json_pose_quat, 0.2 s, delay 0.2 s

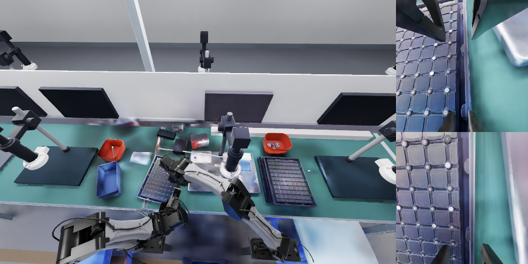R 283 155 46, 20 14 -97, -20 -96 -18, 33. L 191 175 23, 81 -2 -59, -20 -95 -23, 15. Camera -44 27 890, 62 4 -78, 5 -100 -1
{"right": {"position": [0.283, 0.155, 0.046], "rotation": [0.082, -0.986, 0.111, -0.092], "gripper": 0.033}, "left": {"position": [0.191, 0.175, 0.023], "rotation": [0.061, -0.881, 0.143, -0.447], "gripper": 0.015}}

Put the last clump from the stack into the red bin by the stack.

{"right": {"position": [0.282, 0.155, 0.046], "rotation": [0.083, -0.987, 0.107, -0.092], "gripper": 0.034}, "left": {"rotation": [0.060, -0.881, 0.143, -0.447], "gripper": 0.000}}
